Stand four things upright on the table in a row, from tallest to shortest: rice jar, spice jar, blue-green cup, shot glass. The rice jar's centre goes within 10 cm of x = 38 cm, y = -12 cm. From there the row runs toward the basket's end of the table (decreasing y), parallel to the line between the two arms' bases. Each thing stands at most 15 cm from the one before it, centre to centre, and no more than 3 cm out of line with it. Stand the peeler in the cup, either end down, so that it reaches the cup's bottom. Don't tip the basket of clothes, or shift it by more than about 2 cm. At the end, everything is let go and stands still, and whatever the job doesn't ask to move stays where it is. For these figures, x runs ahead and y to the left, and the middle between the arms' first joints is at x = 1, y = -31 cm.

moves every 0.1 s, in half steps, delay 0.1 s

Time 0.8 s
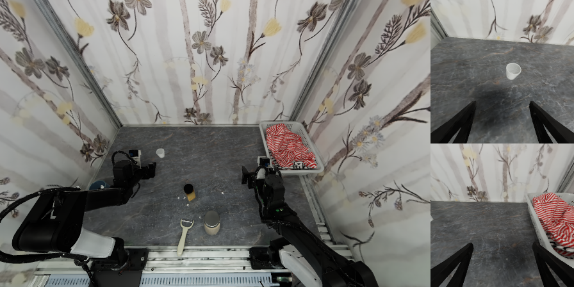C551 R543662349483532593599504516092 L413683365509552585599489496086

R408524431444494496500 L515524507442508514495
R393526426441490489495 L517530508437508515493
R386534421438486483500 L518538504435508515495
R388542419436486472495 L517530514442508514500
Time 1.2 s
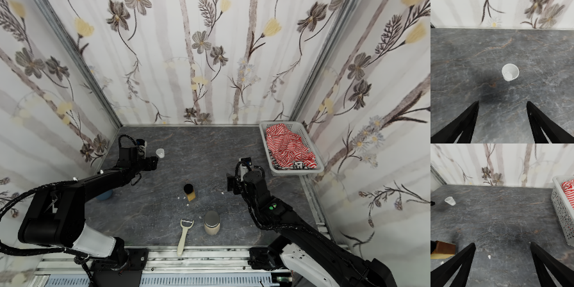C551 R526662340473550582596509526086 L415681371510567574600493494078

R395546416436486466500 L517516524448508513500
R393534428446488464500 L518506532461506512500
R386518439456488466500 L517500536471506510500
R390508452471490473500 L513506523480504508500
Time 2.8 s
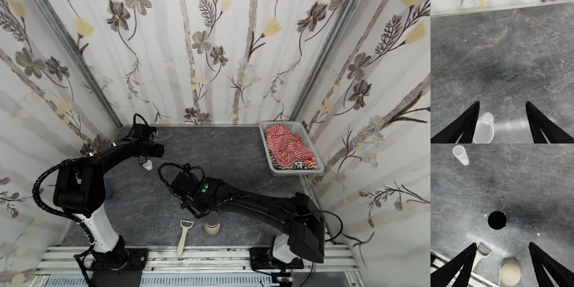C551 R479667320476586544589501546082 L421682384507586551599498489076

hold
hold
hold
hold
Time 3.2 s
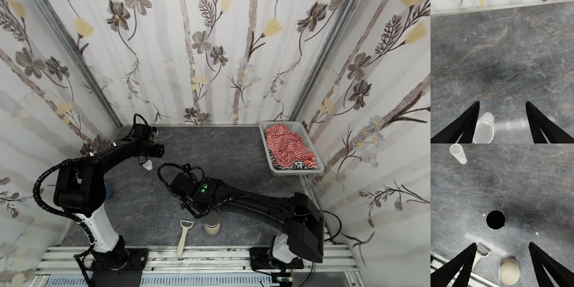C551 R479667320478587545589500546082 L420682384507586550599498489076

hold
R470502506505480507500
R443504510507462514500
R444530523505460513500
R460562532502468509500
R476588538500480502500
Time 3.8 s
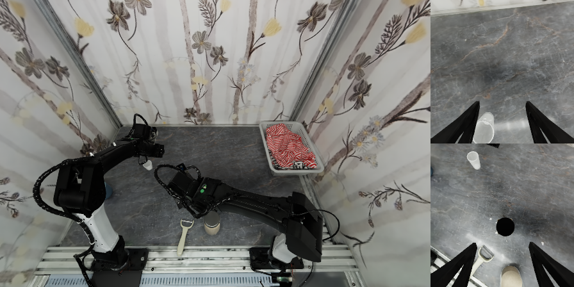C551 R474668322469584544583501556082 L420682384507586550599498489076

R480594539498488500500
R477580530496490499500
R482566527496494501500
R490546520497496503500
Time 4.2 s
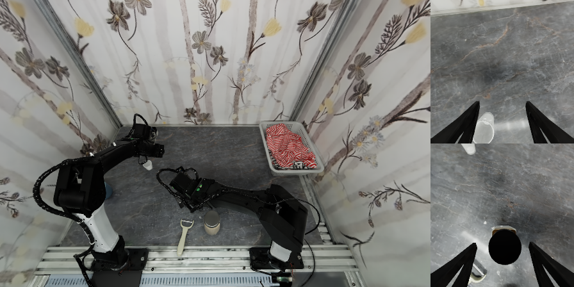C551 R472683327471586542581499559082 L420682384507586550599498489076

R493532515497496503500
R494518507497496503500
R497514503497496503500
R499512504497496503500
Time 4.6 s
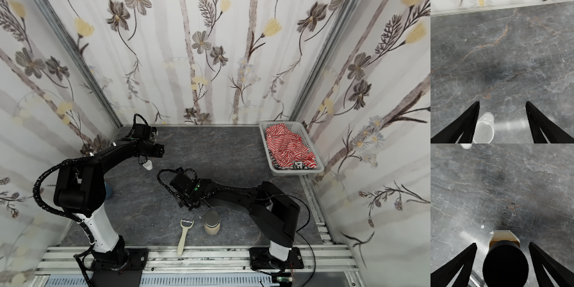C551 R471687329471586541581498559082 L420682384507586550599498489076

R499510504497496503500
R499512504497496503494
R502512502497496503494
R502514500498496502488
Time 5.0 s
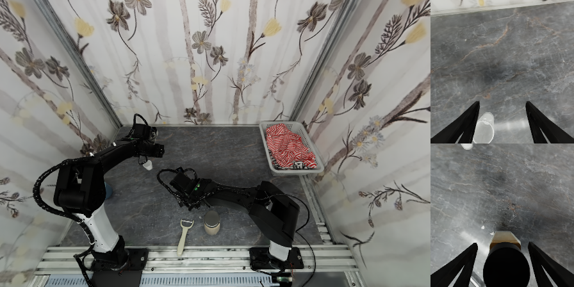C551 R470687329470586541580499560078 L420682384507586550599498489076

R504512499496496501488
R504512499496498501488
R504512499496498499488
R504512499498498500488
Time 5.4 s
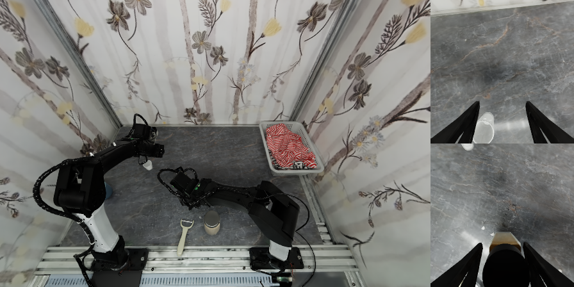C551 R470687330470586541580500560060 L420682384507586550599498489076

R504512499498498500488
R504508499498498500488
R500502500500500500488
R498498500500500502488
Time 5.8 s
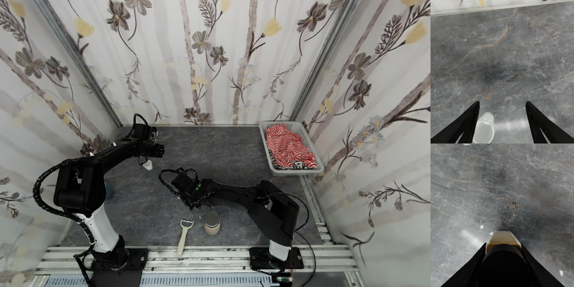C551 R471688329470587540580500561043 L420682384507586550599498489076

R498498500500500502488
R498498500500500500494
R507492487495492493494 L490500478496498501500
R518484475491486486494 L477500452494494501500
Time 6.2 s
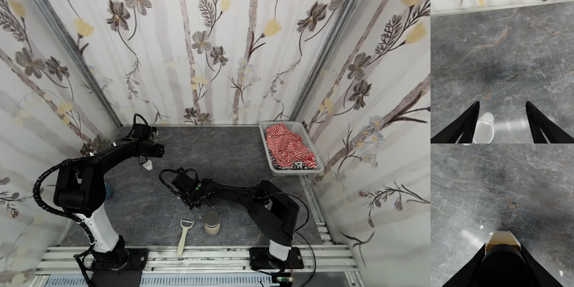C551 R471689329470587540579500561043 L420682384507586550599498489076

R500456498492474488504 L456472427500490500500
R483428523493466494500 L438440407510484500500
R462420582498466502500 L429450403512482501500
R446428628503470507500 L428480405510482500500
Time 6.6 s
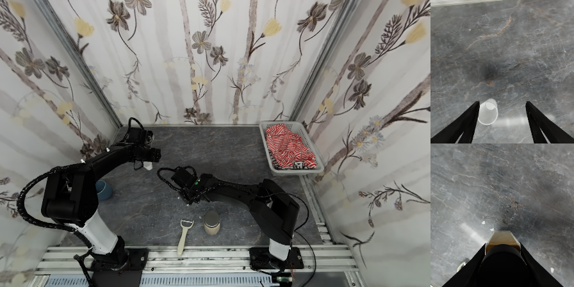C551 R470684331469589533573500569042 L416679374506586551600498492076

R439454653510478512500 L448528419498486500500
R438474655514486513500 L465556433490490500500
R462512592509488508500 L481536463494494501500
R478534538503490503500 L490512481
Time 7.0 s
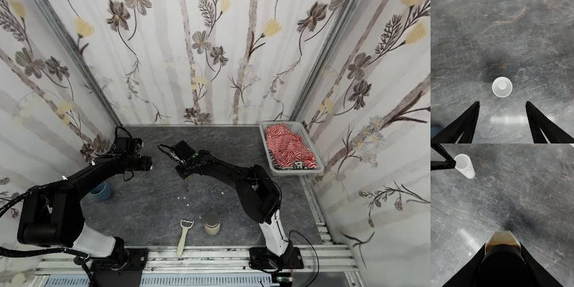C551 R462681357463587534569500573042 L409682362502587550600498499076

R490530498502492502500 L490498492
R488520491502494502500 L490498492
R486508497503496505500 L490498490
R484500499503496505500 L490500488
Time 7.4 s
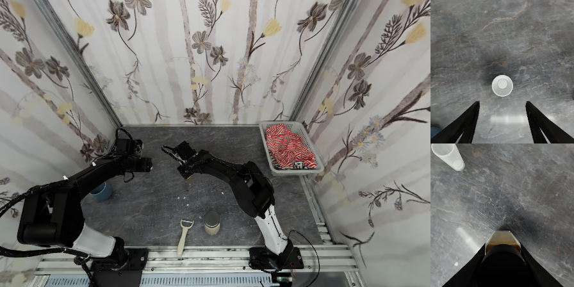C551 R463688359465588532567500574042 L409682362502586550600498499076

R486500497503496505500 L490500490
R489500496 L493498494
R489500494 L497498497
R491500494 L498500498
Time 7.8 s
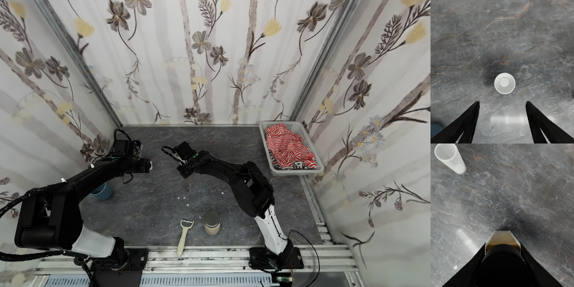C551 R462688359463587533567500575042 L408682361501586551600499500076

R493500492
R493500492
R493500492
R495500493
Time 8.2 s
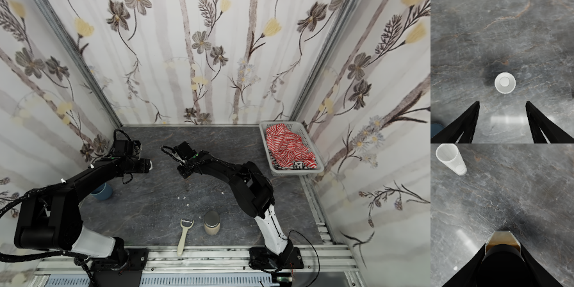C551 R462688359462586533566500575042 L408682360501586551600499500076

R495500493
R497500495
hold
hold
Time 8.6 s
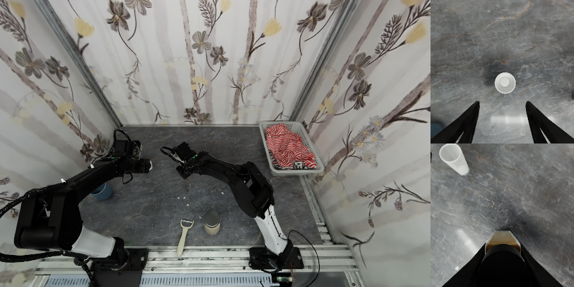C551 R461688359462586533566500575042 L408682360501586551600499500076

hold
hold
R502500498498502500539 L503504523506500499500
R502500498498502500539 L507506544515500499500
R507502497497500497524 L507536553510500500500
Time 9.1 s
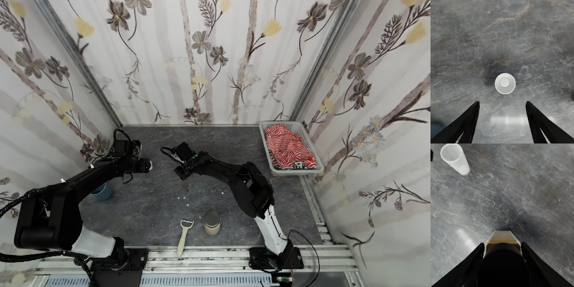C551 R461688359462586533565501576057 L408682361501586551600499500076

R509504496497502495500 L508568551502500500500
R522492484495502493500 L506584538494500501500
R534480476494502491500 L504580531492500500500
R539434469499500496500 L503552525
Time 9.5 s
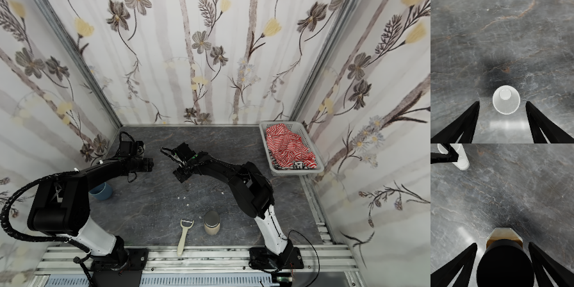C551 R462690357464588530565501576080 L407691367501585552600499501076

R540384468505500503500 L506534522498500500500
R548348449512494513500 L506518520
R555338434517490518500 L506512518
R576376402512486513505 L505510515
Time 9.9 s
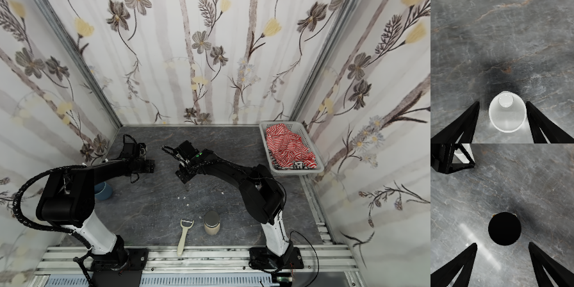C551 R469678351463588530565501576080 L407696368501586551600498501076

R586412385509482508505 L505508513
R594442375505480505506 L505510513500502500494
R596452373503480505500 L505510513500502500494
R598454378505480505506 L506510511498502500488
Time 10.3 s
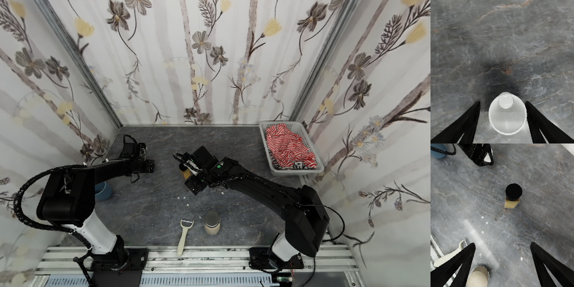C551 R483665332457586529558502581087 L407696369501586551600498501072

R596456377505480507500 L506508509498502500488
R598466378505482505505 L504500509500502500488
R600478376505484505500 L503496505500500500488
R598488384505488505500 L504500501500500500488
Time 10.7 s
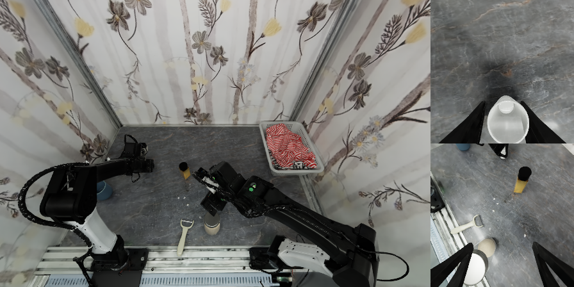C551 R496659315451583527551502586093 L407698370501586551600498501057

R594496393507490508500 L502502498500500500488
R578502412507492508500 L503504497498500500488
R563510425507494508500 L502504498498500500488
R541510450505496505500 L502504498498500500494
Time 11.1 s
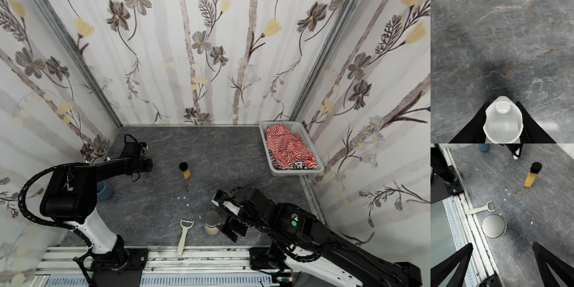C551 R510655294441577525541501591094 L408697370501586551600498501043

R528514465502498500500 L502504498498500500494
R517508489 L501504496498500500494
R510504500502506500500 L501502496498500500504
R506500509504508501500 L501504496
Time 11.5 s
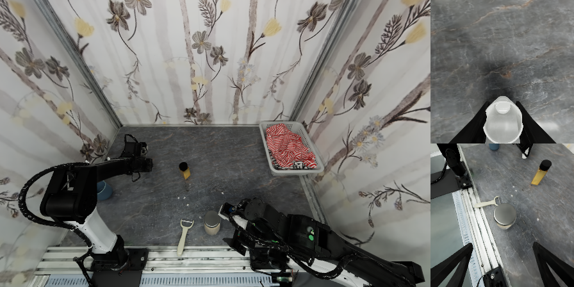C551 R514657286439576522536502593094 L408697370501586551600498501043

R506500509504506501500 L501502496
R504498509504506501500 L501502496
R504498509503506503500 L501502496
R504498509503506503500 L501502496
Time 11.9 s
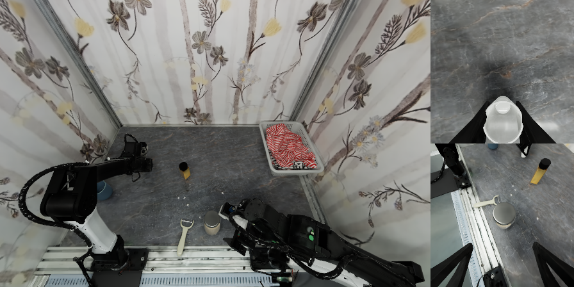C551 R514657287440576523537502593094 L408697370501586551600498501043

R503498507 L501502496
R499496504 L501502496
R497498503 L501502496
R498498502 L501504496
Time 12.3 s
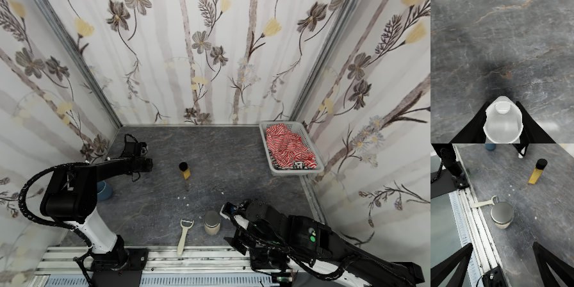C551 R515657287440576525539501592094 L408697370501586551600498501043

R498498502 L501502496
R496496501 L501502496
R496496501 L501502496
R496496499 L501502496
R498498500 L501502496
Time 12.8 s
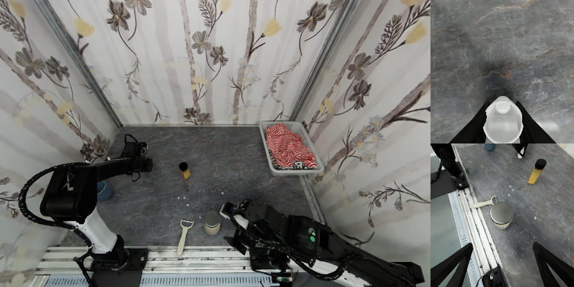C551 R515657288440576525539501592094 L408697370501586551600498501043

L501502496
L500502498
R473492513506498511500 L499498475488498499500
R446484525510498521500 L495492454477496501500
R429508534510498521500 L515454479484502501500
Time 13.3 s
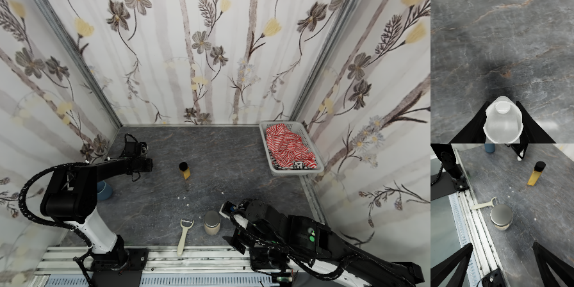C551 R513657288438574526539501592094 L408697370501587550600498501043

R421532536507498516500 L534416511494506501500
R427560534503498505500 L576402555506518501500
R434568531502498502500 L608396590516526499500
R448564524500498500500 L630426589515532499500
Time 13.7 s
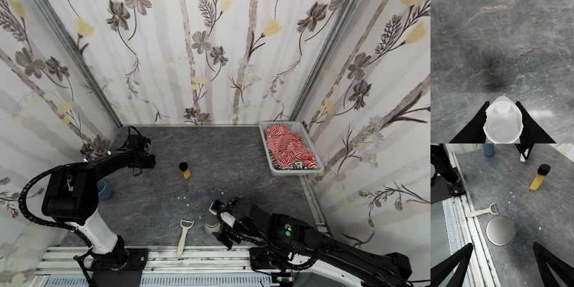C551 R504665293437572527540500592094 L416688372504590544600498495043

R459558518498498498500 L635462576506532499500
R471538512500498498500 L640486554502534500500
R479524510500498500500 L643484549502534500500
R487512505 L649478538506536499500
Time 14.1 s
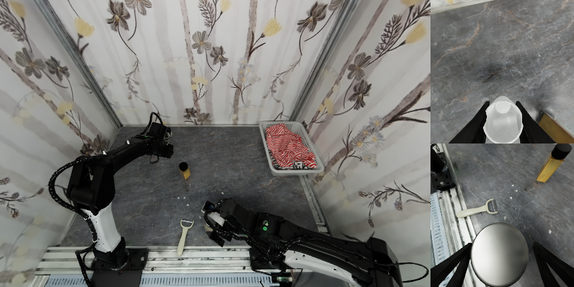C551 R499677295441577525540500592094 L440683383512589544597499477043

R491502502 L656476533509536498500
R494502501 L656482515509538496500
R496506499 L658486505509538496500
R498508500498498498494 L657490491509540496500
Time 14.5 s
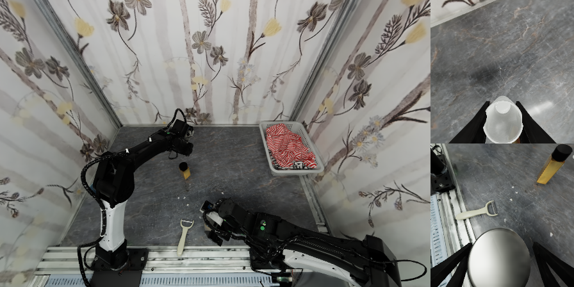C551 R498677296440575526540500592094 L466682386520589541591498459043

R498510498498498498494 L657488482509540496500
R500506498498498498488 L656488470511540494500
R500504498500498498488 L654490459512540492500
R500504498500498498488 L646492449512536490500
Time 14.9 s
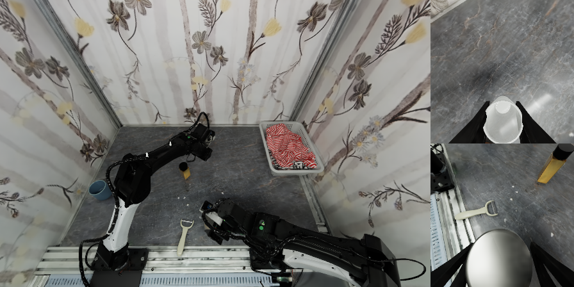C551 R498678296440576526540500592082 L492684379529589536581498441043

R500504498498498498488 L642492446512532490500
R500502500498498500488 L639492444515528487500
R500502498500498500488 L636488445518526483500
R500500498500498500488 L594512461515516487500
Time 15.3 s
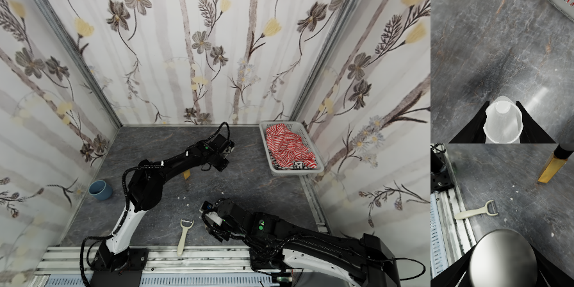C551 R498678296440576525540500592068 L513688365535588531568498427043

R502500500500500500494 L557536483510508490500
R502500500500500500494 L521544507508500491500
R502500500500500500494 L501548523505496495500
R502500500500500500504 L498532526506496493500
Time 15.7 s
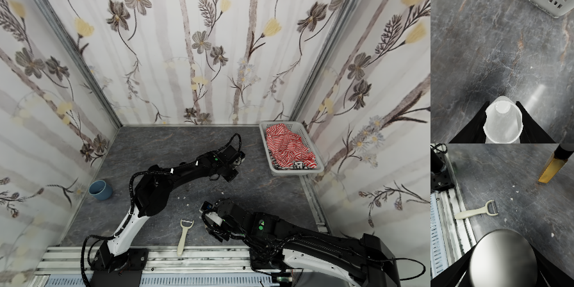C551 R498678296440576525539500592068 L523694356538588528562498422043

L502512531508496491500
L502500531510496492500
L498500528508496493500
L498500526508496493500
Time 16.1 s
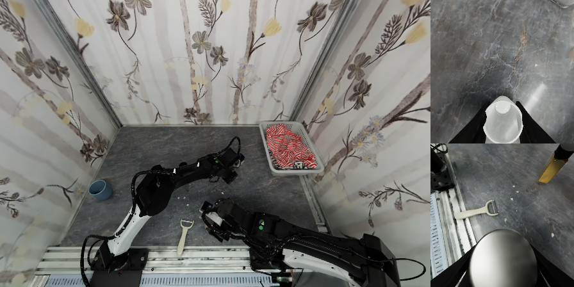C551 R498678296440576525539500592068 L523697356538588528562497422043

L497500526508496493500
L497500526508496493500
L495500525505496495500
L493500521505496497500
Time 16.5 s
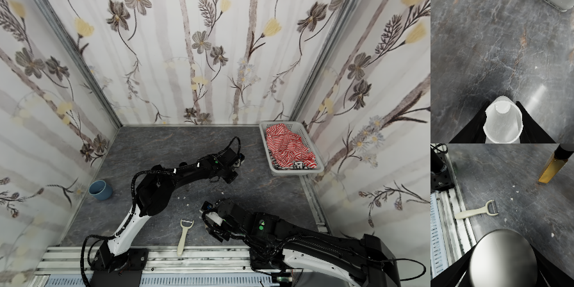C551 R498678296440576525539500592068 L523697357540587529562497422043

L492500517
L496500509
hold
hold
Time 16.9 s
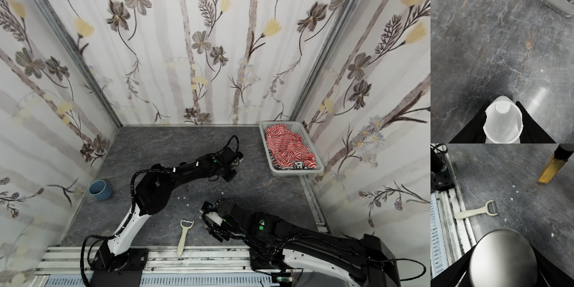C551 R498678296440576525539500592068 L523697360541586531563498423043

hold
hold
L498500498500500502532
L498500498500500502532
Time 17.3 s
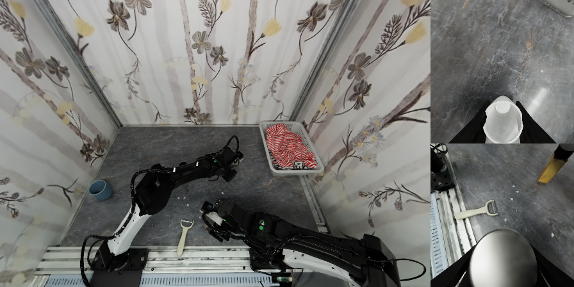C551 R498678296440576525539500592068 L523697360541586531563498423049

L500498498500500502520
L502496498
L504496499
L506496501
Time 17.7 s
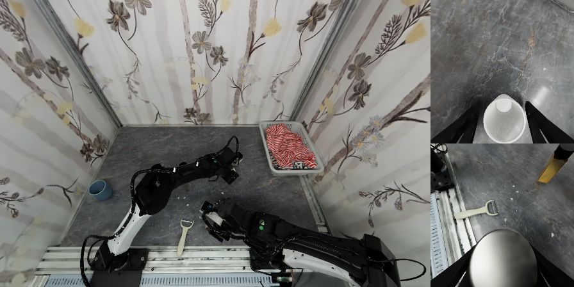C551 R498678296440576525539500592068 L522698359539587531564499423074

L504496499
L502498498498502500500
L495482493
L487464485
L470426477503496495500
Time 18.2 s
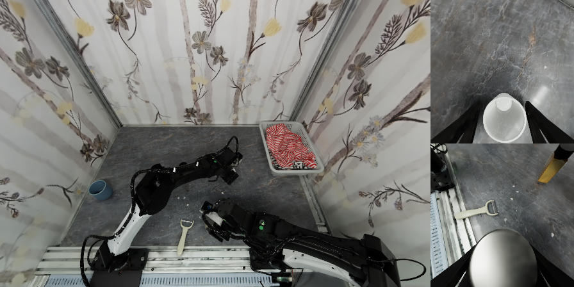C551 R498678296440576525539500592068 L521699359538587530564499423074

L453388470506490489500
L418376454506476489500
L395382447506466491500
L368412437503456497505
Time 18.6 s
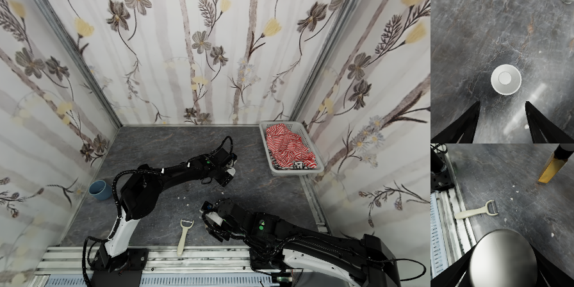C551 R498678296440576525539500592068 L511690351535588531568498427074

L358442435500450500505
L349458439497448503505
L345462442497446503500
R507510495497500493500 L341462450497446503500
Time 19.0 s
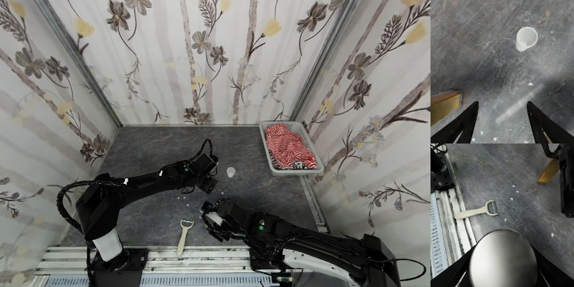C551 R498678296440576525539500592068 L492682341528589535580499440079

R516518491494500489500 L339464451497446503500
R520502492494502489500 L338470455495448503506
R524488493495504487500 L337476457495450505506
R486436507499506496500 L338480462493452505506
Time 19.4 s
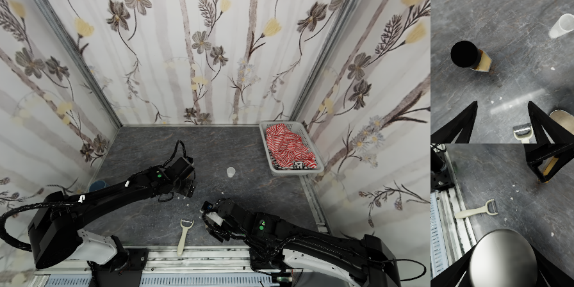C551 R499678295441577525539500592068 L464676332516590540594499465084

R446388523504506509500 L340484464493454505500
R391378542507506514500 L343486471493456505500
R361396550505506513500 L345490471493460503500
R350442560503506507500 L345492477493460503505
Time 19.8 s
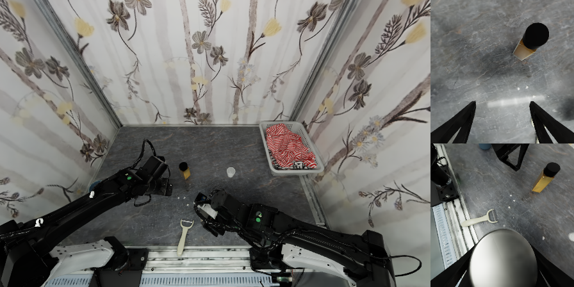C551 R494667298442577526541500591068 L442672329506591541599499487088

R352466569501508504500 L351494481492462500505
R356470582503508507500 L353498487492464498505
R355466594504510509500 L355500490495464497500
R361472607506510509500 L355504492495464497500
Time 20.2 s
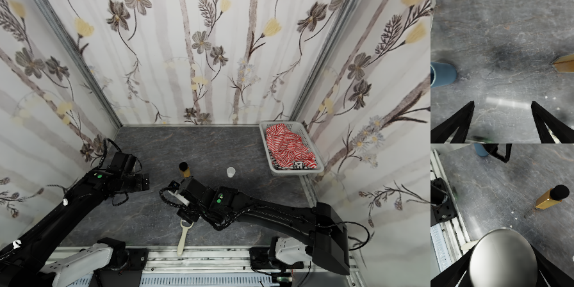C551 R472665307447581524542501591068 L415670329494591541598499517094

R371482616505512507500 L356504494497466497500
R385492619503510505500 L360508495497470497500
R395498619502510502500 L362506503498474498500
R410504614502508502500 L380498507504482499500
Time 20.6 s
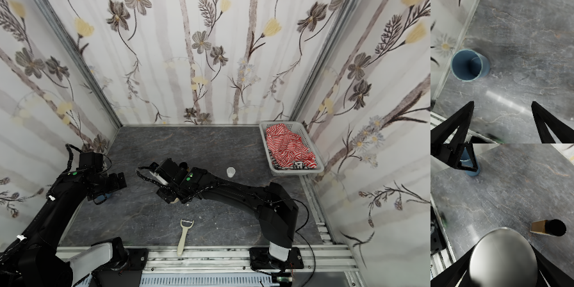C551 R449664327448580529549501587068 L385673325483594531588500547094

R421508610502506500500 L394494508506488499500
R434508600502504502500 L425494507508496500500
R436508597 L447494507508498500500
R434496596507502514500 L475490513508504500500
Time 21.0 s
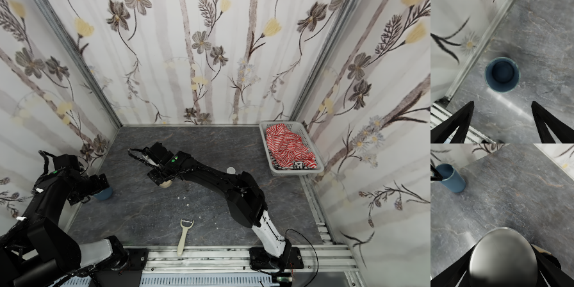C551 R437667346449580532554500584068 L368675323480595526581501559094

R429486602515502524500 L488486516508506502500
R456516562511500515500 L494484519508506502500
R476540528505498507500 L496484518508506502500
R487544503 L496484518508504502500
